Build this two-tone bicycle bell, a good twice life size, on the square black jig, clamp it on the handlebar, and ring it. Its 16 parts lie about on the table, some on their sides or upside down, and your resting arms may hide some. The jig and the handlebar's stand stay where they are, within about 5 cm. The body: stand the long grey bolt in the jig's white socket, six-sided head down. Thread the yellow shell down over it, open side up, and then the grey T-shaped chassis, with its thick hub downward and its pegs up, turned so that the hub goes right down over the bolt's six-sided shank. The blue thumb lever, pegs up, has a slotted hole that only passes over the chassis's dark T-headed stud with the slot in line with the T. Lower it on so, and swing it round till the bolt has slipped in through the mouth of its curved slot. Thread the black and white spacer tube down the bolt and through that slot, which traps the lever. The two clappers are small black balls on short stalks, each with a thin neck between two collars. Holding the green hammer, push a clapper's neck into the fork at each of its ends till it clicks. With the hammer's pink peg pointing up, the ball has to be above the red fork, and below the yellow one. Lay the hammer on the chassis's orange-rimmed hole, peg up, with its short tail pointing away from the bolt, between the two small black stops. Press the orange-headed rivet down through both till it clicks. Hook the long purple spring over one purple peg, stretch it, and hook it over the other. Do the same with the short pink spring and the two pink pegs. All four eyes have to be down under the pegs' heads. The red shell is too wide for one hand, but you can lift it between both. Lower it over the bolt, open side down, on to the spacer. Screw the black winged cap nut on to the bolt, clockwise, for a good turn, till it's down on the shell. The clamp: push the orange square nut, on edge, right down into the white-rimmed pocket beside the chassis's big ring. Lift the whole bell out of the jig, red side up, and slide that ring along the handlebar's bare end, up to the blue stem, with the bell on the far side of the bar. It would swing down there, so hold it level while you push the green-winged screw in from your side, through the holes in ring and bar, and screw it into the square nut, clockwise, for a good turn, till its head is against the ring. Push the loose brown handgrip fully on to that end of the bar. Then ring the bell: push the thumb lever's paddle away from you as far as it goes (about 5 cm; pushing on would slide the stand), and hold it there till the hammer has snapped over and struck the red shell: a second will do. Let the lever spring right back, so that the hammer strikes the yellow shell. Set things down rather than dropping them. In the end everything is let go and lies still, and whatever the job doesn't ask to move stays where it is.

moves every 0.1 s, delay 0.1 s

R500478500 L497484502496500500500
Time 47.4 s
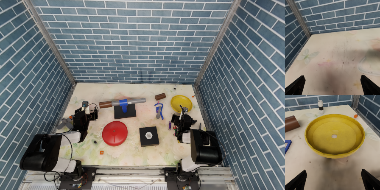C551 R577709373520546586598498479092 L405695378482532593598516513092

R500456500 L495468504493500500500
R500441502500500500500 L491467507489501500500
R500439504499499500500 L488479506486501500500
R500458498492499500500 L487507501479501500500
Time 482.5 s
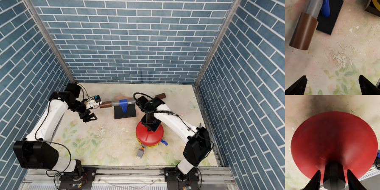C551 R515684336501600501584500445044 L427675355535591521551500414086

hold
hold
R500485500
R501470500
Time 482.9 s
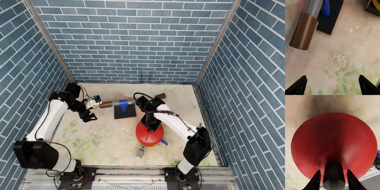C551 R516684336501600501584500445044 L427675355535591521551500414086

R511474510500499500500
R524490518498498498500
R531506520495497496500
R533513522495495496507
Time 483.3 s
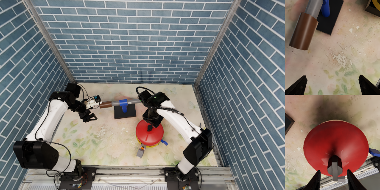C551 R519676340499600504583503444044 L427675355535591521551500414086

R530515522497493497507
R531516524498492498500
R524515519498492499500
R526518519498492499500
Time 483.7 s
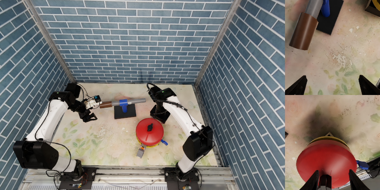C551 R530679347502600501583499444050 L427675355535591521551500414086

R528520518498492500500
R533522520498492500500
R526519517498493500500
R526519516498492500508
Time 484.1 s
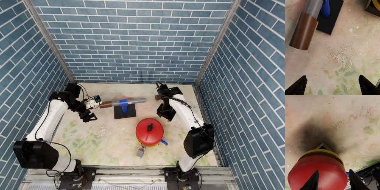C551 R541683352503600499584497446050 L427675355535591521551500414086

R529520514498492500508
R535522514498492501500
R530519512498494501500
R529519510498493501500
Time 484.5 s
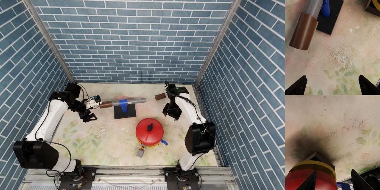C551 R552687356503600498586496449058 L427675355535591521551500414086

R531519508498492501500
R536522507498492501500
R530519506498493501500
R530520504499493501507
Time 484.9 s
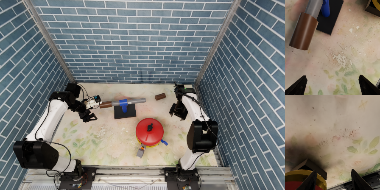C551 R563690358503600496587496451058 L427675355535591521551500414086

R532520503499493502507
R537522501498493502500
R531519502498494502500
R529520499499493502500
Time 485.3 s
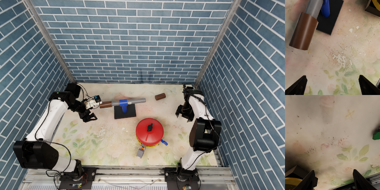C551 R575694358502600495588496452064 L427675355535591521551500414086

R530520496499492503500
R535522494499492503500
R530518496499493503500
R529520494499493503506
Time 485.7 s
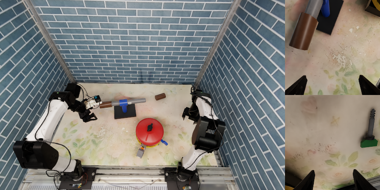C551 R586698355502600494589496455064 L427675355535591521551500414086

R530521491499492503506
R532522488499493504500
R528519490499494503500
R523518492499493503500
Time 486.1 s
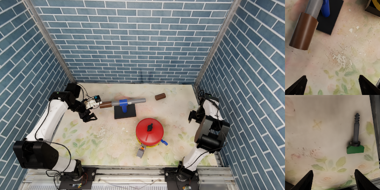C551 R597702351500600493590497457070 L427675355535591521551500414086

R518517492500493503500
R515517492500493503500
R513515492499495503500
R511513494500496503500
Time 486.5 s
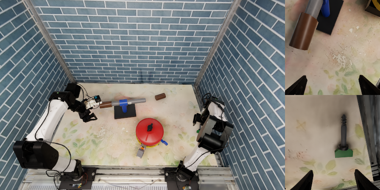C551 R603705348500600493592497460070 L427675355535591521551500414086

R508513496500496503500
R506512497500496503500
R506512496499496503500
R505513496499497503500
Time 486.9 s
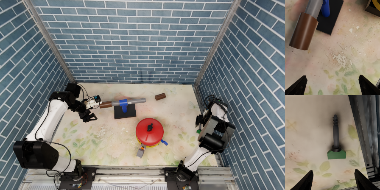C551 R607706347499600493592498462070 L427675355535591521551500414086

R505512496499497503500
R504511497500498503500
R501510498500498503500
R499510499500498503500
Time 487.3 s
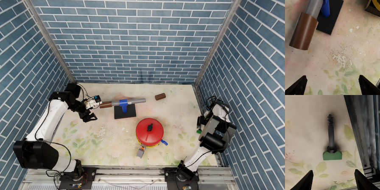C551 R609707345499600492593498462070 L427675355535591521551500414086

R497510500500498503500
R497510500500498503500
R497509500500498503500
R498508500500499503500
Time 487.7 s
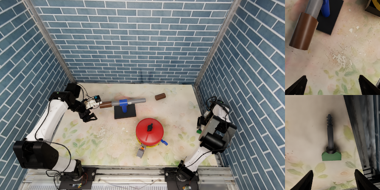C551 R609708345499600492593498463070 L427675355535591521551500414086

R499504501
R499502501
R498500501
R498500501
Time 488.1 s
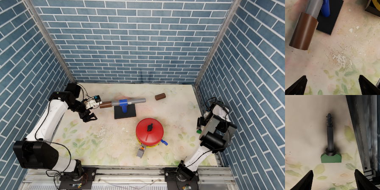C551 R610709345498600492593499464070 L427675355535591521551500414086

hold
hold
hold
hold
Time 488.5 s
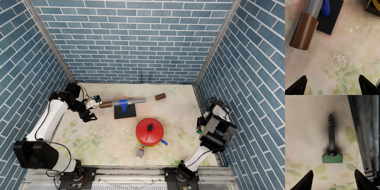C551 R609710345497600492593500464070 L427675355535591521551500414086

R499508499
R498514498
R497518498499500500500
R499516500
R500513502
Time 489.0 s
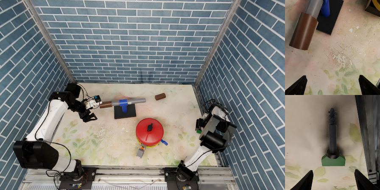C551 R608713344496599491593501464070 L427675355535591521551500414086

R501509503
R501508503
R501508502
R500510501
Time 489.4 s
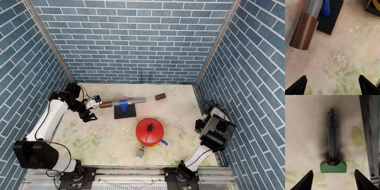C551 R608716344496600491593500464070 L427675355535591521551500414086

R500510501
R501508501
R501505502
R501502502
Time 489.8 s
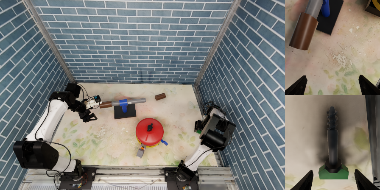C551 R608719344496600491593500464070 L427675355535591521551500414086

R501501502
hold
hold
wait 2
R500500500500500500460
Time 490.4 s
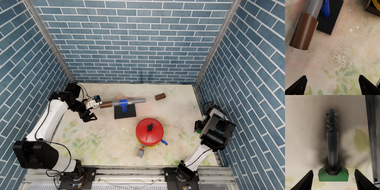C551 R608720344496600492593500464070 L427675355535591521551500414086

R501500500500500500460
R501500500500500500460
R500499500500500500460
R500499500500500500460
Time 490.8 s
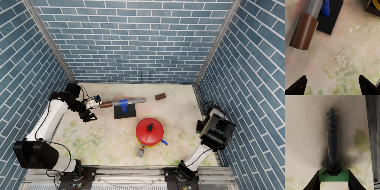C551 R608720344496600492593500464043 L427675355535591521551500414086

R500499500500500500460
R500490500
R500480500
R500471500
R500464501
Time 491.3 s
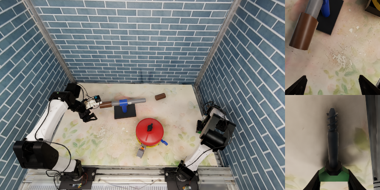C551 R608718344496599491593501464043 L427675355535591521551500414086

R499470499
R498477497
R498483497
R499486498
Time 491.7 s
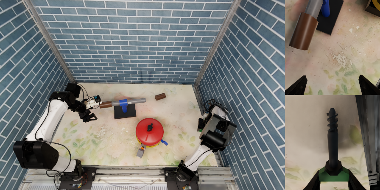C551 R608714344495599490593501464043 L427675355535591521551500414086

R500486500
R501486501
R501487501
R501491502
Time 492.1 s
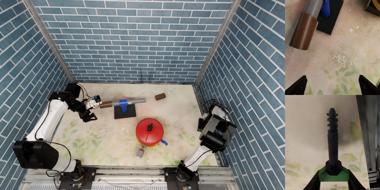C551 R608712344495599490593501464043 L427675355535591521551500414086

R500496501
R500500500
hold
hold
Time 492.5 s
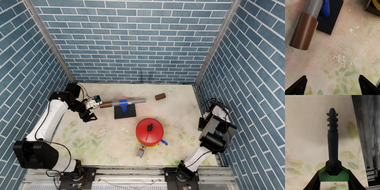C551 R608710344496600492593500464043 L427675355535591521551500414086

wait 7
L510500500503493503500
L520500499506487506500
L527500499510480507490
L524497502513474507490
L519496508516470504489
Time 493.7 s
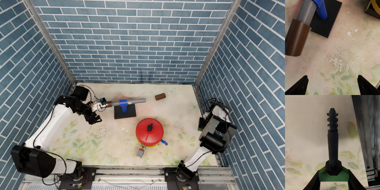C551 R608710344496600492593500464043 L435675352530592527555506417079

L517496512517468501494
L516496514518468497491
L516494515520468493494
R491498511501500500490 L513492515519471491492
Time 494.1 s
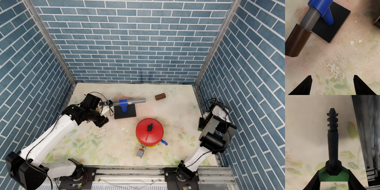C551 R608710344496600492593500464043 L444677350520588543571517432067

R480495522503499500490 L510490516518474490494
R472492531505499501490 L508488516517476490500
R475493526505499502490 L505489514514481492500
R474493524505501503490 L505490512513483491495
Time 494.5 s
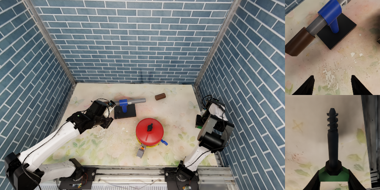C551 R603708350498600495594500466043 L449677350516581557584519449061

R471492524504501503490 L506490511513483490495
R465490529505500503490 L509490509514483489500
R470492523504500504490 L506490509512486491500
R469494519503501505490 L505489510513486490495
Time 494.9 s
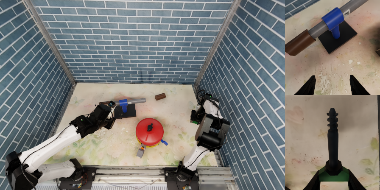C551 R595705358497600500595503468043 L453677350515575564590517459056

R467494517502501505490 L506489510513485488495
R461492521503500505490 L509489508514485487500
R466494518502500505490 L507489508512487489500
R466494515502501506490 L505488509512487488495
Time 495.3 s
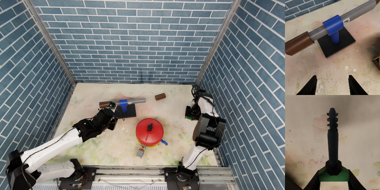C551 R586702365494600505595507469043 L457677350515569571594512469052

R465494513501501506490 L505488509512486486495
R459493515502500506490 L508489507513486485500
R465495513501499505490 L505489507511488487500
R465495511501500506490 L505488508511488486500
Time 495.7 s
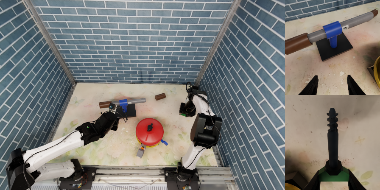C551 R574698370490599509595512471043 L460677350516562577597503477047

R464494510501501506490 L505488508511488485500
R456492511501500507490 L508489506512487484500
R463494509501499506490 L506490506510489487500
R463493508501500506490 L505489507510489486492
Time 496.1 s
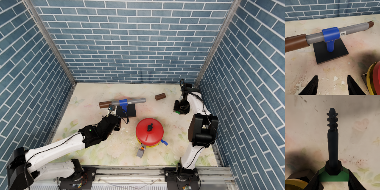C551 R564696373487598511595516472043 L463676350517555581598494483047

R462494506500500506490 L505491508510488485492
R455492507500499507490 L507494506510488484495
R463493505500499506490 L506495506508490487500
R464494503500499506490 L505494506508490486500
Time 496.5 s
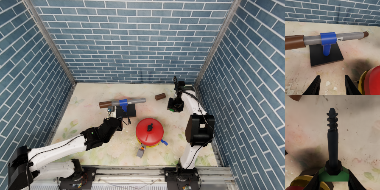C551 R553693376482598513594521474043 L466676351518548586598483489040

R463493500499500506490 L506493506508489484500
R455491500499499507490 L507494504509489483500
R462492501500499506490 L505495505507490486500
R463493499499499507490 L504494505507490485493
